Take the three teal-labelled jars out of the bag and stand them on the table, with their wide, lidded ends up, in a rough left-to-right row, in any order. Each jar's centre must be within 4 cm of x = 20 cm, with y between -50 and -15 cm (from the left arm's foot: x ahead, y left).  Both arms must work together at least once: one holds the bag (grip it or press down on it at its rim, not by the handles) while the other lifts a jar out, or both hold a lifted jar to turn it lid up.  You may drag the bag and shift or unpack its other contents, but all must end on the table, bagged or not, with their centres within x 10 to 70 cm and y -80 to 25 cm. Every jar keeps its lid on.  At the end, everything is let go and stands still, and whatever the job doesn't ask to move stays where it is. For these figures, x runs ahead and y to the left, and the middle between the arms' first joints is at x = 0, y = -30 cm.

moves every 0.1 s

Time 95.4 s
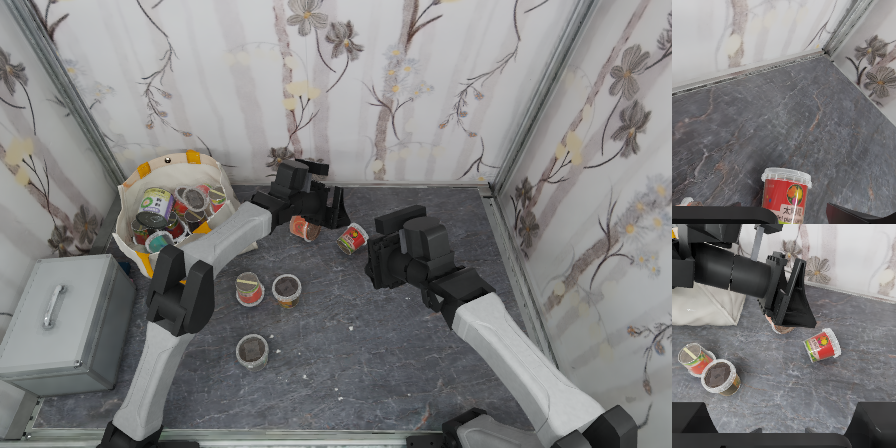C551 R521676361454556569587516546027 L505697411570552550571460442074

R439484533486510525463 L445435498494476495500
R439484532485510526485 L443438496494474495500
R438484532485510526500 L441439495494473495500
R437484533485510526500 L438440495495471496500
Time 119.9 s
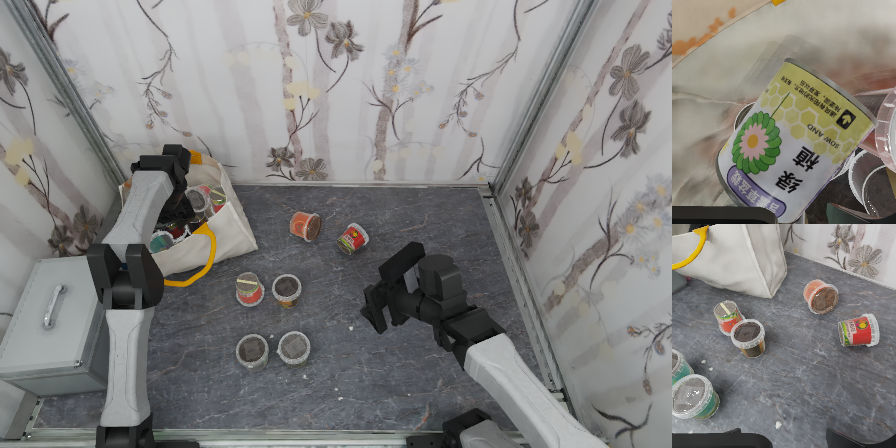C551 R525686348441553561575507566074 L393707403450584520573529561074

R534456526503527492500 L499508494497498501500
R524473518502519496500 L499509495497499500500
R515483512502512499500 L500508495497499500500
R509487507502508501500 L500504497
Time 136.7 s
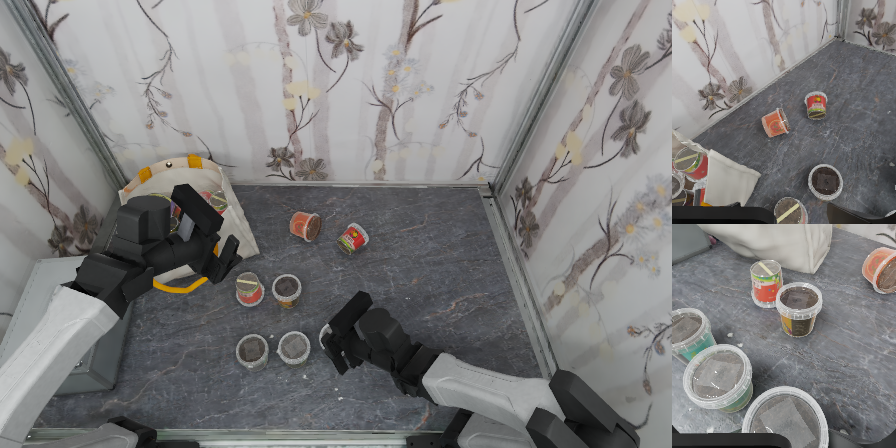C551 R504713335435553554565503576065 L452661361553549569573515433075

R503513488498496498490
R502510489498496498490
R500505493499497499490
R499502496
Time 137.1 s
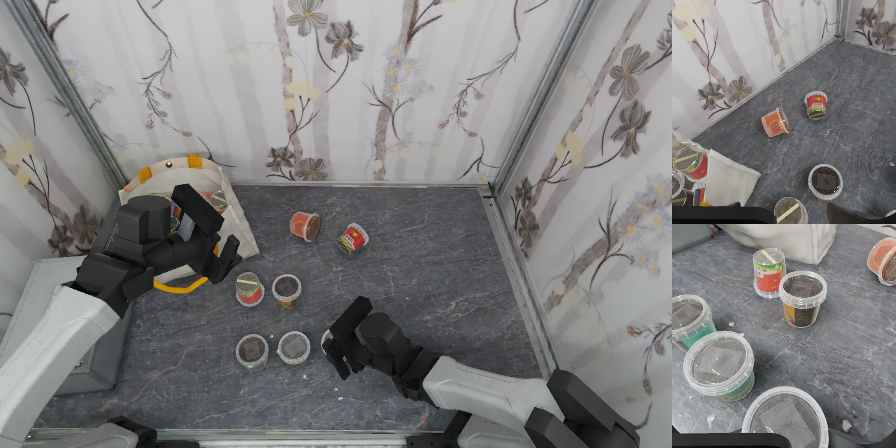C551 R505715333435555553564502577065 L452661361553549569573515433075

R499502496
R500502497
R500502497
R500501497
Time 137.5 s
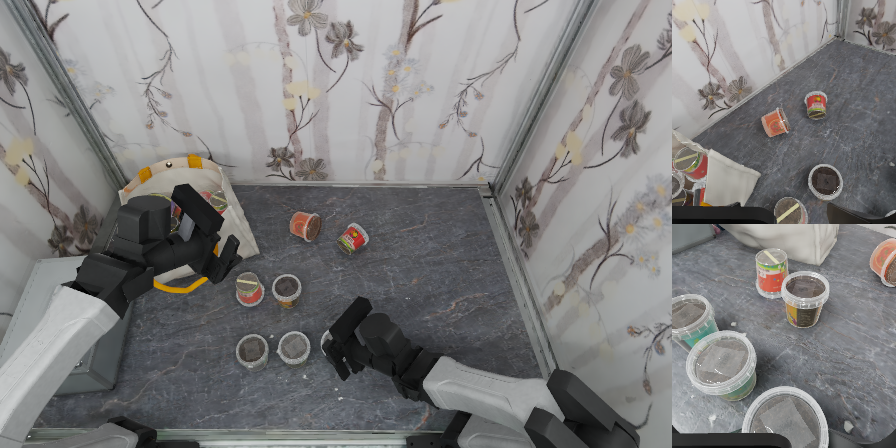C551 R505715333434554552563502577065 L452661361553549569573515433075

R500501497
R501501498
R501501498
hold
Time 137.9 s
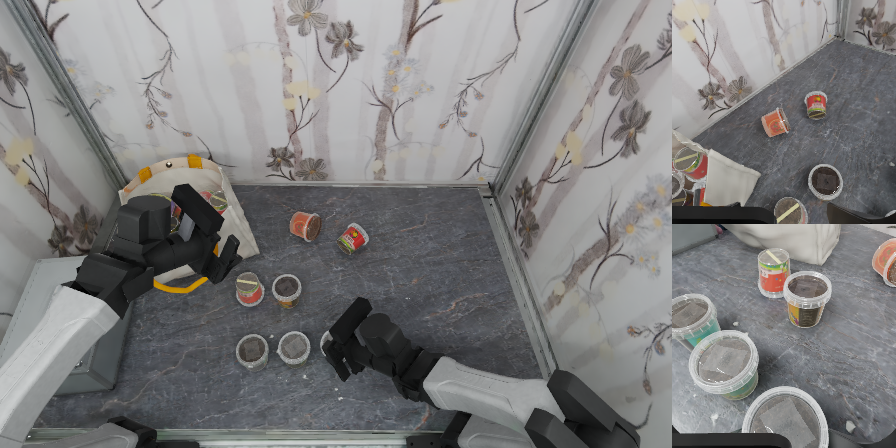C551 R505715332434554552563502578065 L452661361553549569573515433075

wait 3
R501503500
R501505500
R501505500
R501505500
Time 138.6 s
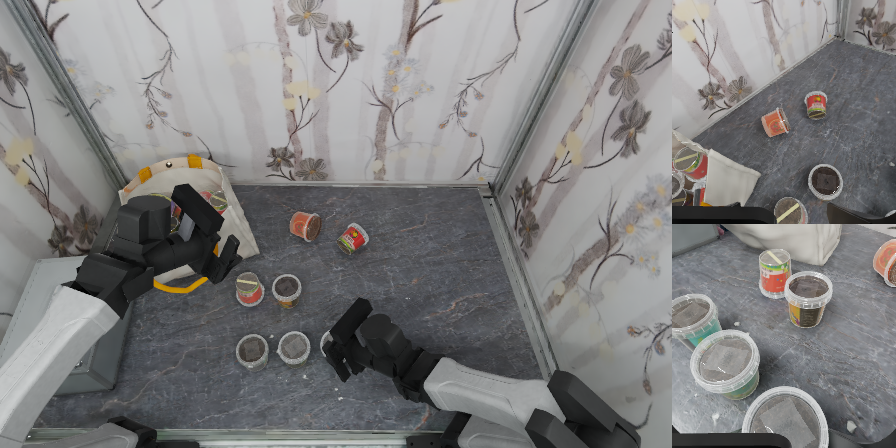C551 R505715332433554552563503578065 L452661361553549569573515433075

R501503500499501499514
R501502500499501499510
R501502501500501499509
hold
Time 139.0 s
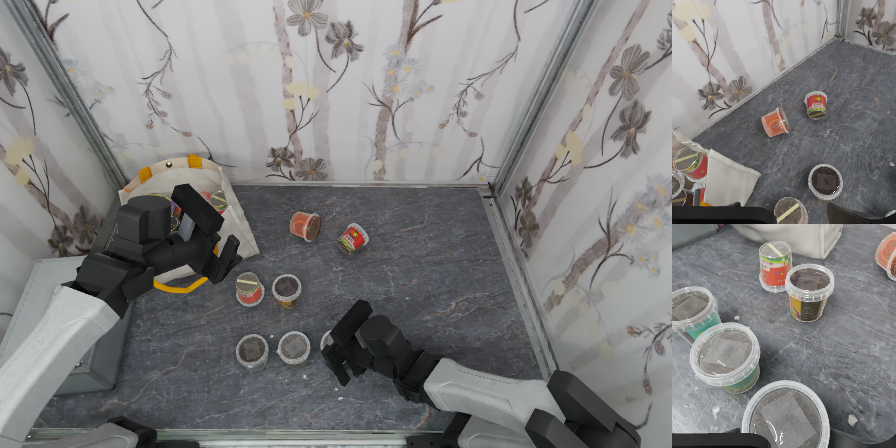C551 R506717331434556551562503578075 L452661361553549569573515433075

R501487502
R504476500
R507456503503502504500
R505438510506504507500
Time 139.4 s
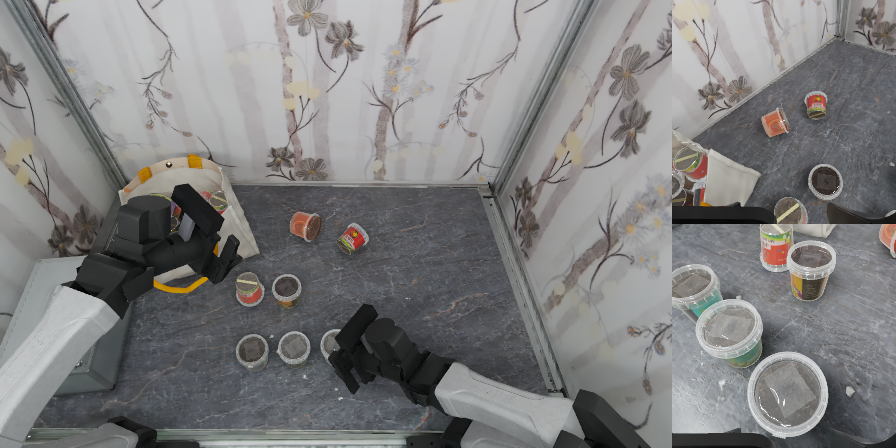C551 R511716326438562547562503578074 L452661361553549569573515433075

R509424527509509510500
R518420542511514511500
R526426552510519507500
R529433553509519503500
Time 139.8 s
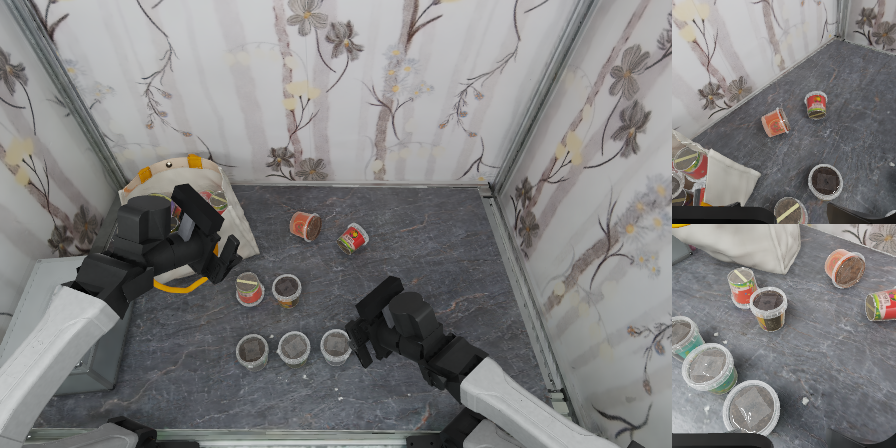C551 R519697336443557559574504567074 L452661361553549569573515433075

R532437552508518501500
R536441550506518500500
R531450542505514500500
R524456535505510501500
